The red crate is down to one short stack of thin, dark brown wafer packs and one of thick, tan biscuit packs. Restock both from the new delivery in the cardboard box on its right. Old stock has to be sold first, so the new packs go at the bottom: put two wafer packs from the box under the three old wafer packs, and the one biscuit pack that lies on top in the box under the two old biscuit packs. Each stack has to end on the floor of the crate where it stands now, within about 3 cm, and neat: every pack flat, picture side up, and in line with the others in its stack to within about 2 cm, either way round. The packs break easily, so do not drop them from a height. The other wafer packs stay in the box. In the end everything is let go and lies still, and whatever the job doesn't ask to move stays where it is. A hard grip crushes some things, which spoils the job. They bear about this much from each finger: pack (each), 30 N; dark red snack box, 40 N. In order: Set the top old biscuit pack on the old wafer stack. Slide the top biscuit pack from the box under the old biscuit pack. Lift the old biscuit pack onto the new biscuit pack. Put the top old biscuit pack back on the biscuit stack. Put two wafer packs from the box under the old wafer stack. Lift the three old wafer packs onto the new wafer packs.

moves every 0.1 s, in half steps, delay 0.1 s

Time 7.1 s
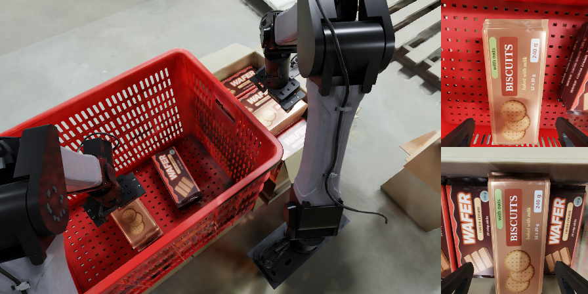C560 R538657374516598511561499421092 L432687308489599512575501566092

R499502497 L504520509
R499498497 L504520509
R498496499 L506520506
L506518506
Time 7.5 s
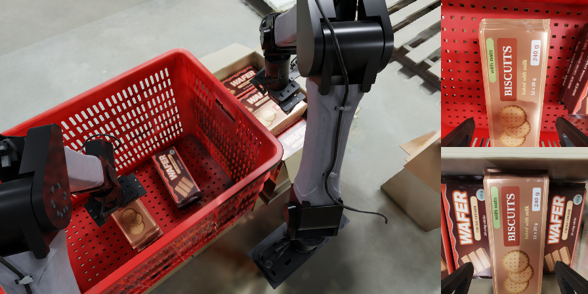C560 R538657373516598511560499420092 L432689309489599511575501566092

L504514505
L503508506
L505506507
R499496502 L504506505
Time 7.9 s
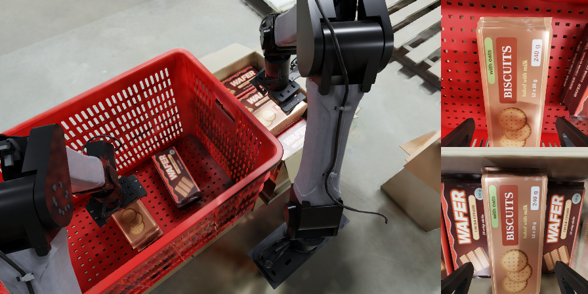C560 R538657373516598510560498420092 L432690309489599511575501566092

R500496504 L504508505
R500496504 L505506503
R500496504 L505506499
R500496504 L504502498
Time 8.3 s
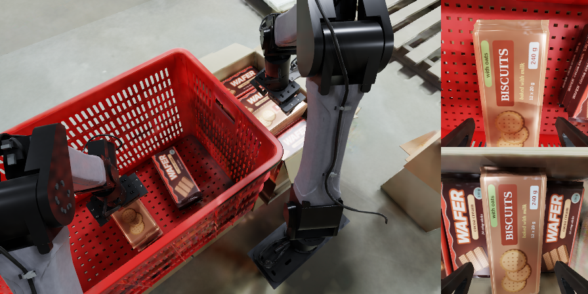C560 R538657372516598509560497420092 L433690310489599512575501566092

R500496504 L500502496
R500496504 L500502496
R500496504
R500498504
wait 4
R505506496 L495508497
R507512492502498501500 L491518492
R508516491 L491516492
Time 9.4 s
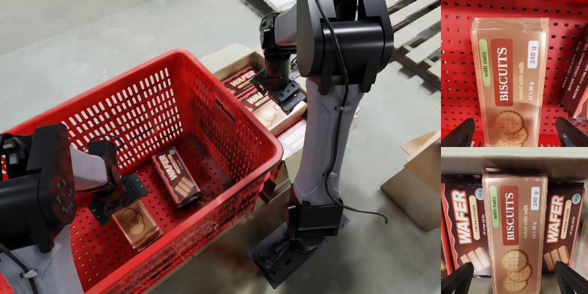C560 R538657373516598510560498420092 L433692309489599511575501566092

R509518489 L493510496
R507516488 L492500502
R505512491 L492498502
R502510492 L492498502
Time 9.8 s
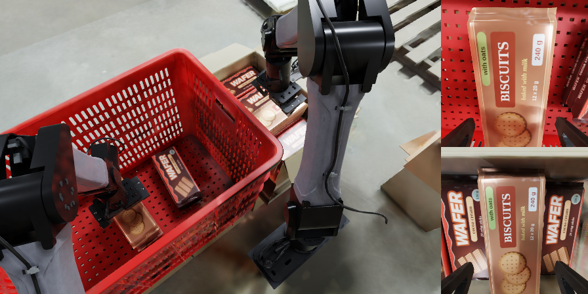C560 R539658372516598510560498420092 L433693309490599510575501566092

R502510492 L493498500
R502510492 L496504500
R502510492 L499508497
R501514494 L502516497
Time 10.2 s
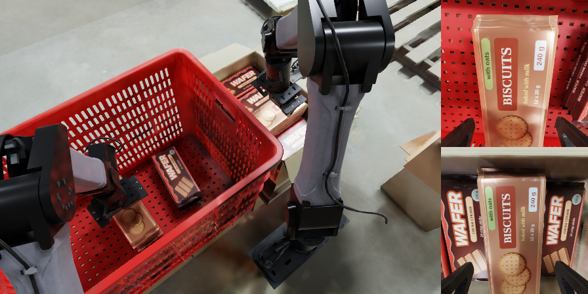C560 R539659372516598510560498420092 L432693310489599511575501566092

R501518498 L503522495
R500522500 L502528492
R499526502 L502528497
R500530500 L500526500
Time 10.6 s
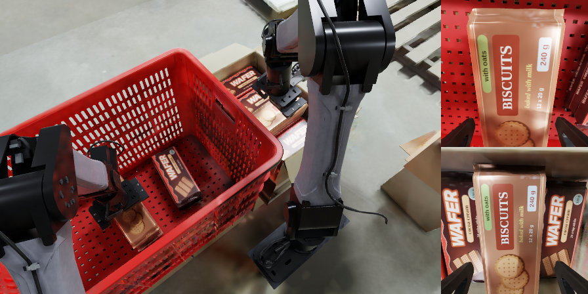C560 R539660372516598512561499421092 L432697308489599510575501566092

R499536497 L500526504
R501538494 L500526509
R500538493 L499526511
R500538496 L500522509
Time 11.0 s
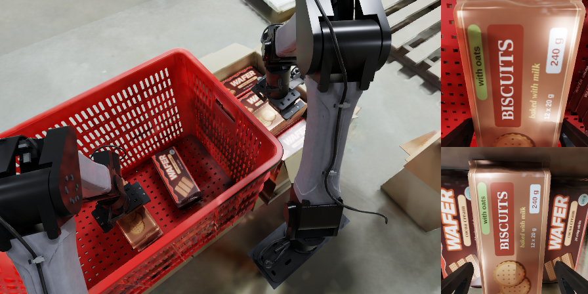C560 R539664371516598511561499421092 L432701308489599510575501566092

R500538496 L500518509
R500540496 L500510509
R500540496 L500506509
R500542496 L500502507503502499495
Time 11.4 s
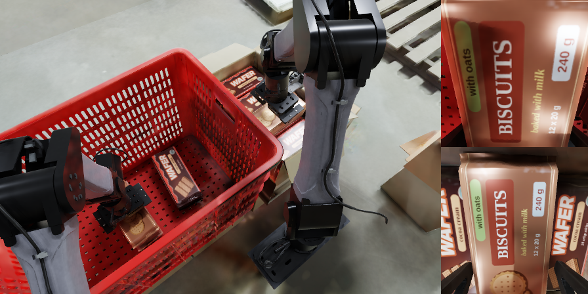C560 R539668372516598511561499421092 L432703308489599510575501566092

R500542496 L500502504501502498495
R500532496 L500502504500502500493
R499524495 L501502503500502500493
R500516496 L501502503500502500493
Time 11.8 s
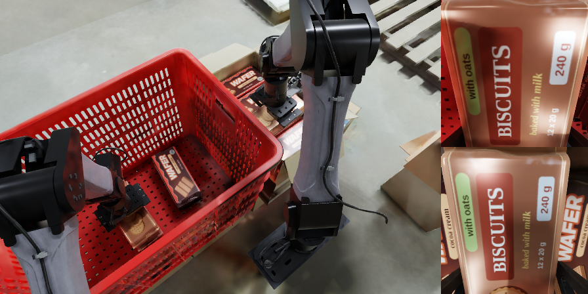C560 R539672372516598511561499421092 L432703309489599511575501566083

R499514495 L501502498498502499493
R500516491 L500502500500502500493
R500516491 L500500500500500500493
R500514491 L500500500500500500494
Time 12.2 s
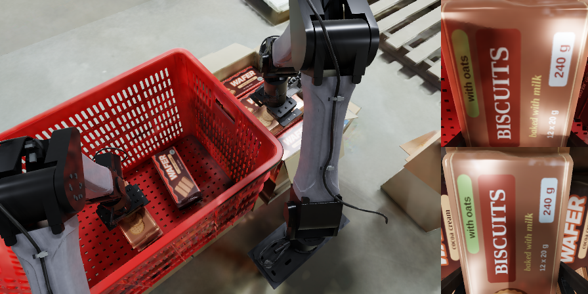C560 R539672372516598511561499421092 L432703309489599511576501565077

R500508493 L500500500500500500495
L500500500500500500495
R500500500498500499495 L500500500500500500506
R500500500500500500495
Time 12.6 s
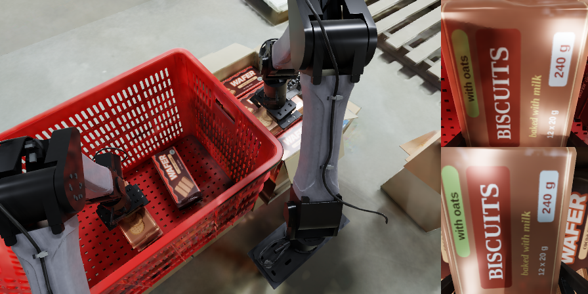C560 R539673371516598510561499421091 L432703309489599511576501565077

R499500502500500500493
R499498502500500500493
R499498502500500500495
hold
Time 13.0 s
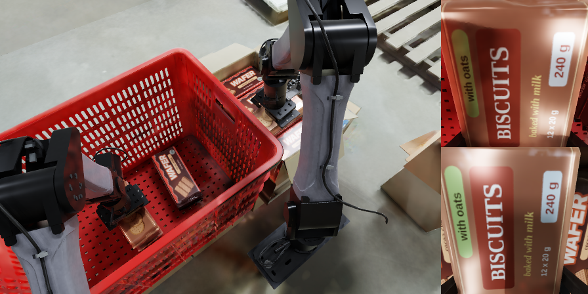C560 R539674371515598511561499421082 L432703309489599511576501565077

hold
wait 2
R502498501499500497495
R502498501499500497495
R502498501499500497493
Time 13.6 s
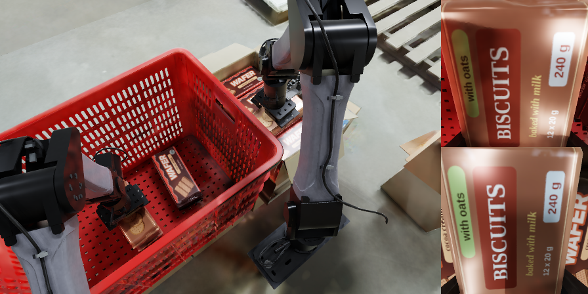C560 R539674372515598511561499421078 L432703309489599511576501565077

R503500499499500497493
R503500499499500497495
R503500499499500497495
R504500500499500497506 L500484500
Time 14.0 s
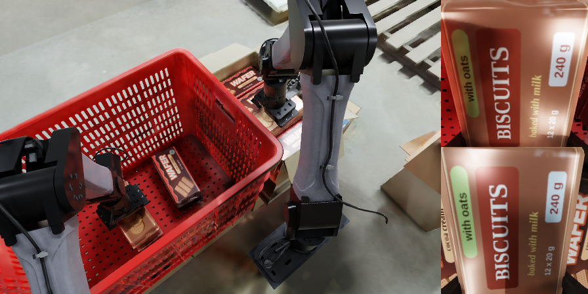C560 R539674372515598511561499421077 L432703309489599511576501565077

R504500500 L500468500
R504500500 L502446501
L503422506
R503486499 L515404518500502500500
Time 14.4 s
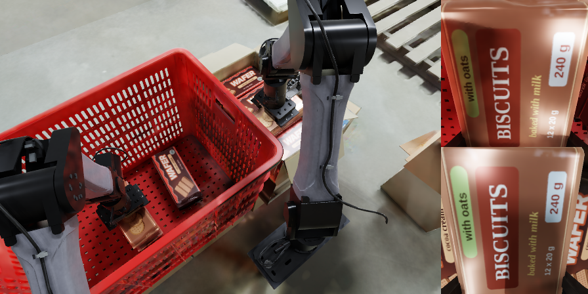C560 R539674372515598511561499421077 L432702308490599510576501565077

R503472499 L526394535502504501500
R505458499 L540416555504506500500
R503444499 L557438569504508500500
R500428504 L564456578504508500500
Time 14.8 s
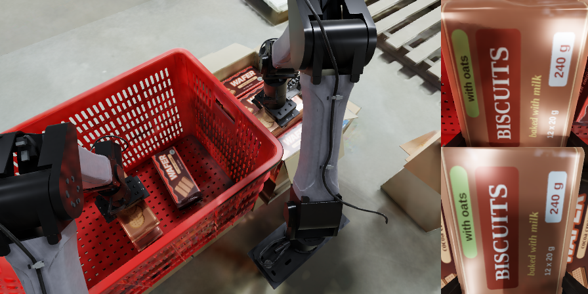C560 R540673370517598507561495421077 L436693314490599511579501562077

R498414512508500502500 L566468574502506501500
R498392524512500502500 L564482566498504499500
R497378533516500504500 L565500551494502499500
R496368532516500504500 L562506540491502500500
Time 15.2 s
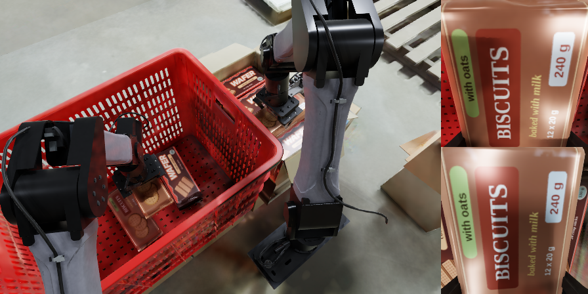C560 R540665368517598504561493421077 L446690329491598516583498556077

R495364525514500503500 L561504539491502500500
R495390518512500502500 L544496528493500500500
R496392511510500503500 L537490528495500501500
R495388509508500502500 L534490524
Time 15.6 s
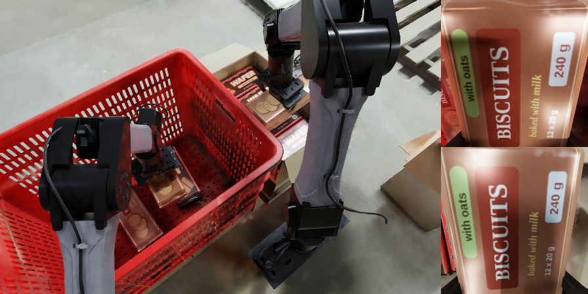C560 R540652370517598506561494421077 L454692336492599515585499552077

R496374511510500503500 L538494531496500502500
R497360514514500503500 L540494527
R498358512514500503500 L535494523496500502500
R497364505512500502500 L528492516
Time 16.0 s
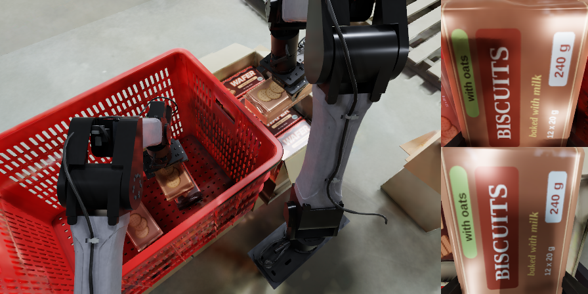C560 R540638372517598506561494421077 L460693341493599515586499550077

R496394502510500503500 L517490510
R497404498510500503500 L508488502
R498412496510500503500 L505488499
R496410500511500501500 L505488499
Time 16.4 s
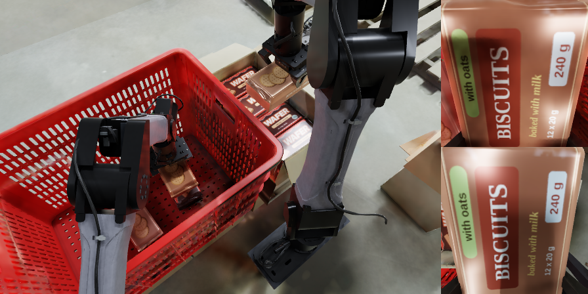C560 R540629372517598504561493421077 L461693343493599514587499550077

R495410504514500503500 L504488500
R497416505514502503500 L504488500
R496424502514500503500 L503488502
R496428502514500503500 L502488504
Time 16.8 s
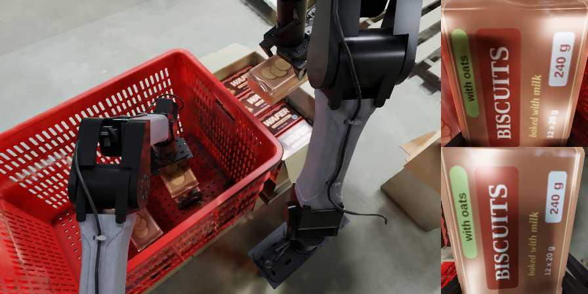C560 R540623372517598503561492421077 L462693342493599513586500551077

R495432504517500503500 L498490503
R496430507517502503500 L495492504
R496430507519500504500 L495492504
R496432507519500504500 L495494504
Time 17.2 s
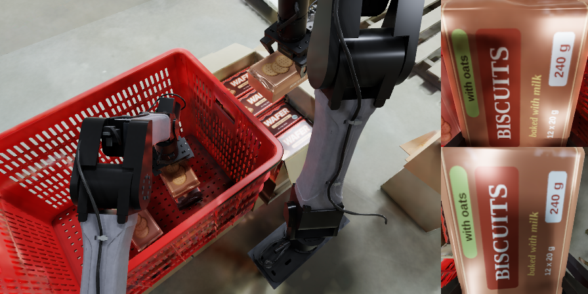C560 R540620371517598503561491422077 L462693342492599512585501552077

R496442507517502503500 L498494503
R496446507517502503500 L498494503
R495448509519502504500 L500494504
R495450509519502504500 L500494504
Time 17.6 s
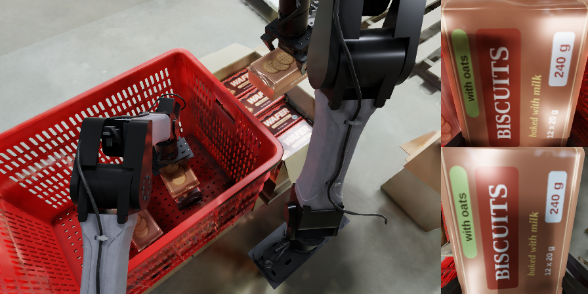C560 R540619371517598503561491422077 L462693342491599512585501552077

R495450509519502504500 L500494504
R495454509517500503500 L500494504
R496464507512500502500 L500494504
R497484505508500502500 L500494504
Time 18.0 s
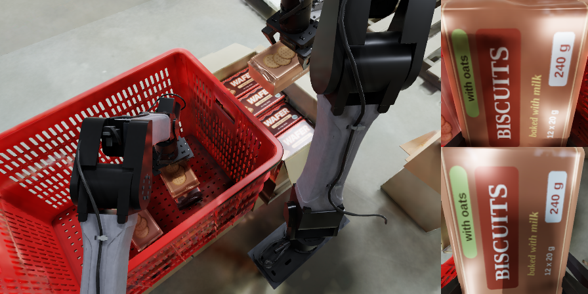C560 R540613372517598510561497421077 L462693342491599512585501552077

R496500502 L500494504
R497508501 L500494504
R497508501 L500494504
R497508501 L500494504
R497508501 L500494504
R497508501 L500494504
R497508501 L500494504
R497508501 L500496504
R497508498 L499496502
R497506498 L499496502
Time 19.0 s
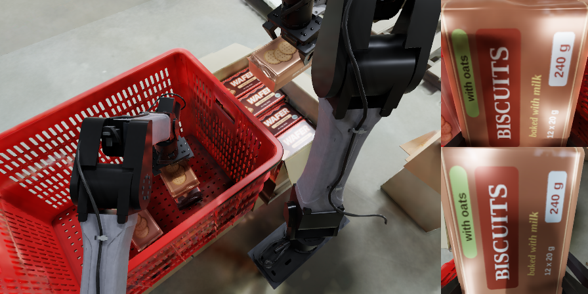C560 R540612372517598510561498421077 L462693342491599512585501552077

R498506499
R497502501
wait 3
L503510499
L503524499
L503532499
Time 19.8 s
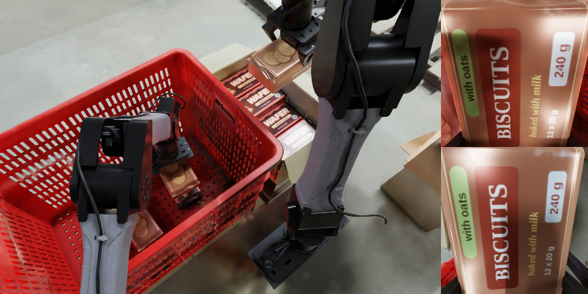C560 R540612372516598510561498421077 L462693342491599513585501552077

L502540497
L502546497
L503554495
L501560494
L500568491
L501570487
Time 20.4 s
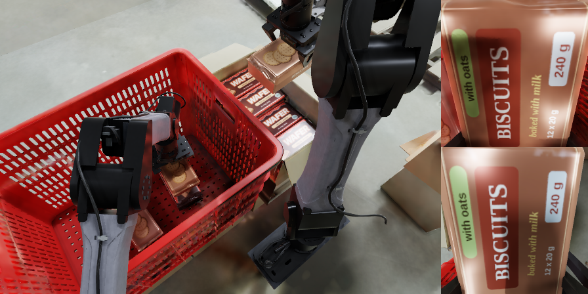C560 R540612372516598510561498421077 L462692344491599515585500552077

L501568482493502500500
L500564479493502500500
L501558482493502500500
L501558482493502500500
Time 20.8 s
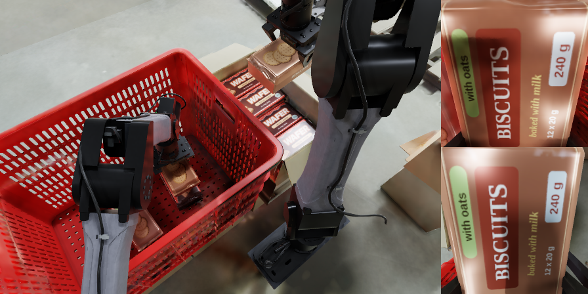C560 R540613372516598510561498421077 L462694344491599515585500552077

L501558482493502500500
L501554478493502500516
L501540478493502500515
L501520487496500500510
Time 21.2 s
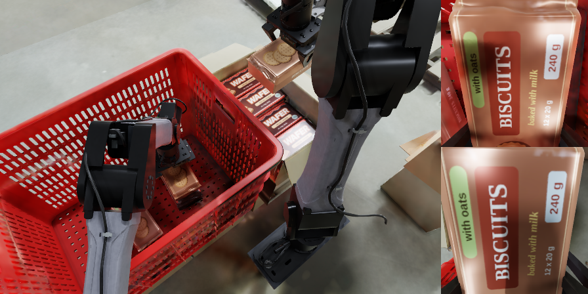C560 R540613372516598510561498421077 L462699343491599514586500552091

L500514488
L500502491
L500486496
L501460498
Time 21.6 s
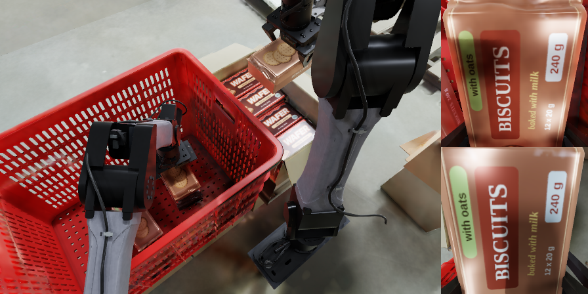C560 R540613372516598510561498421077 L462700343492599514586500552091

L502442501
L500420496
L501396498
L495376497
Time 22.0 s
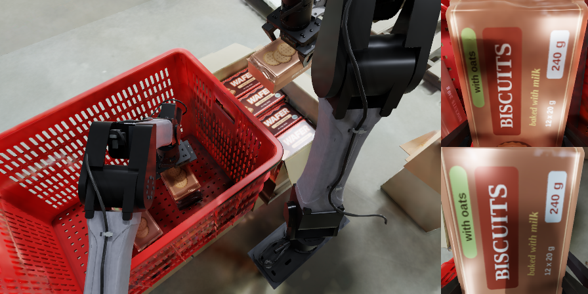C560 R540613372516598510561498421077 L462697343491599511586502552091

L487370490
L470402460500496500500
L456436436496492500500
L441466422496488500500
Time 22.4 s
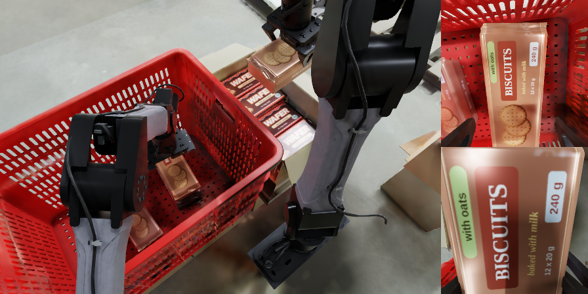C560 R540613372516598510561498421077 L460684339491599512586501552091

L431476431500488500500
L433472443505488499500
L438466455512490500500
L439462461514490499500
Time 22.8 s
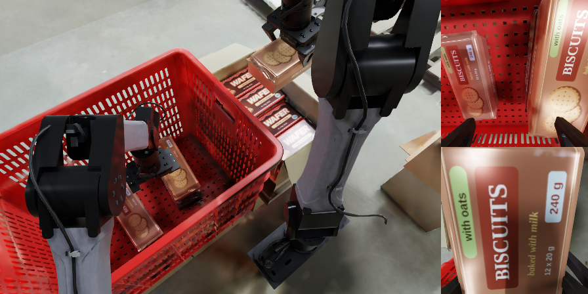C560 R540613372516598510561498421077 L450687325490599506582505557091

L441466457514490499500
L441474457513490498500
L442480456512492500500
L447496460512492500500
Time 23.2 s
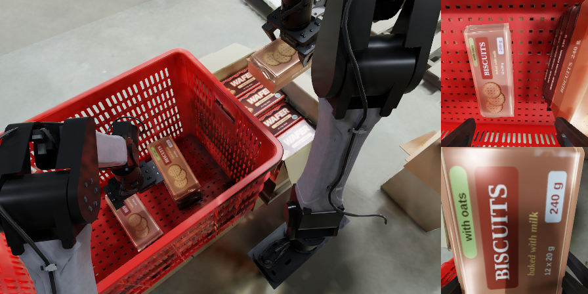C560 R540613372516598510561498421077 L440687315489599506578504562091

L452510463510494499500
L462528478513496498500
L473540487511498497500
L489538491506498497500
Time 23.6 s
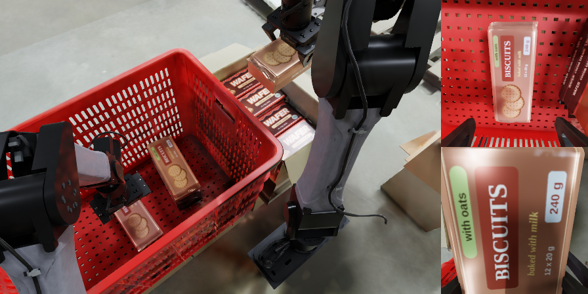C560 R540613372516598510561498421077 L433691311488599510576503565091

L502548485
L506546485
L505544487
L503538490
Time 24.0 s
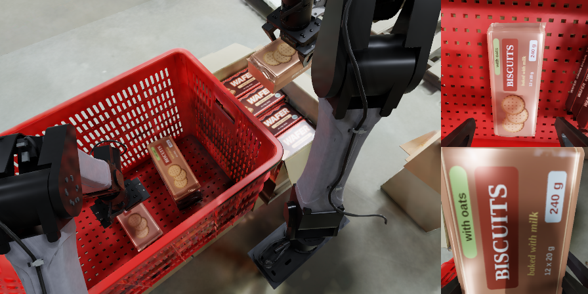C560 R540613372516598510561498421077 L433699309488599510576503565091

L502524497
L501516503
L500512504505500496500
L500514504
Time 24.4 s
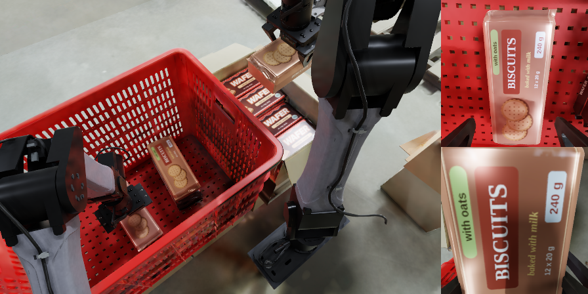C560 R540613372516598510561498421077 L433703308488599510576503565091

L502516501
L500518500
L500514500
L502508501
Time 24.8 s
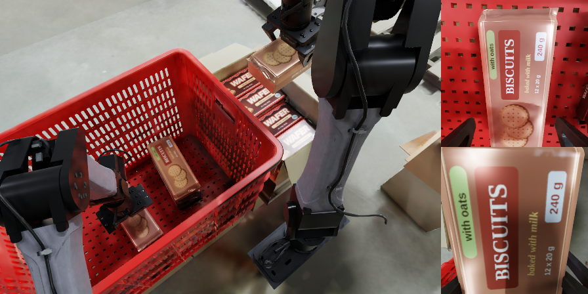C560 R540613372516598510561498421077 L433706308488599510576503564091

hold
hold
hold
hold
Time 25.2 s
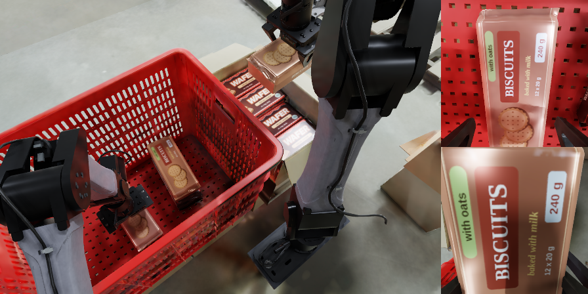C560 R540613372516598510561498421077 L432706309488599511576502565091

hold
hold
hold
hold
hold
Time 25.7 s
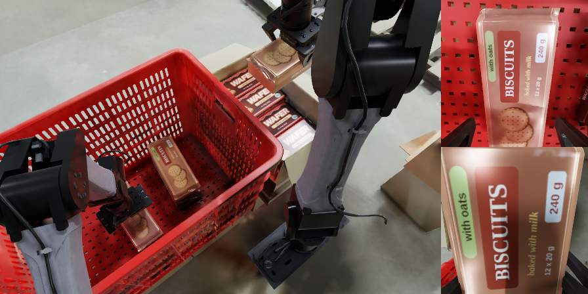C560 R540613372516598510561498421077 L433706309489599511576501565091

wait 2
R492500498500494500500 L501508498
R483500493500490500500 L502518501500504500500
R467500486500478500500 L502524501
R455500479500468500500 L501528503
